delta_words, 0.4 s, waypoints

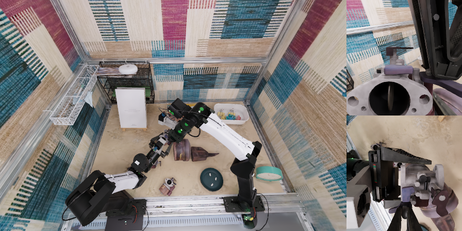R -18 626 357, -46 89 3, 49 23 84, 7. L -43 683 392, 59 -12 79, 79 25 -56, 67. Camera 895, -1 78 63, 100 1 0

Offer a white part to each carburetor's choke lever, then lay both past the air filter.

R right 58 down 6 away 67 tipaway 8 ccw 12 tipleft 3 close 7 L right 7 down 6 away 41 tipnear 7 ccw 2 tipleft 4 close 17
